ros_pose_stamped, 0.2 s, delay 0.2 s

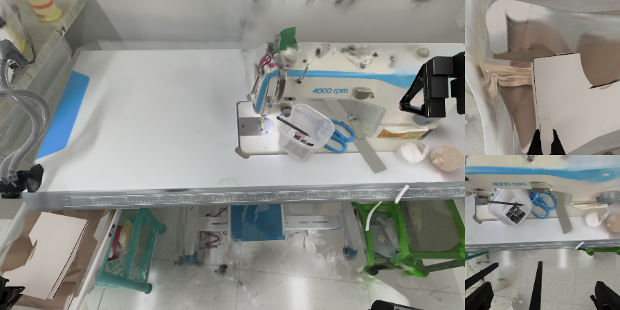R 280 -299 309, 46 -1 -89, -3 -100 0, 93. L 103 468 -107, 30 -5 -95, 93 -20 31, 9. Camera 53 -4 566, 51 -4 -86, -3 -100 2
right_pose: {position: {x: 0.2795, y: -0.2994, z: 0.3088}, orientation: {x: 0.972, y: -0.014, z: 0.234, w: 0.002}}
right_gripper: {position: 0.0932}
left_pose: {position: {x: 0.1028, y: 0.4680, z: -0.1072}, orientation: {x: 0.768, y: 0.622, z: 0.102, w: 0.117}}
left_gripper: {position: 0.0090}

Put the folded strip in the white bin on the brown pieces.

right_pose: {position: {x: 0.2795, y: -0.2993, z: 0.3088}, orientation: {x: 0.972, y: -0.014, z: 0.234, w: 0.002}}
left_pose: {position: {x: 0.0993, y: 0.4577, z: -0.1276}, orientation: {x: 0.766, y: 0.629, z: 0.078, w: 0.103}}
left_gripper: {position: 0.0000}
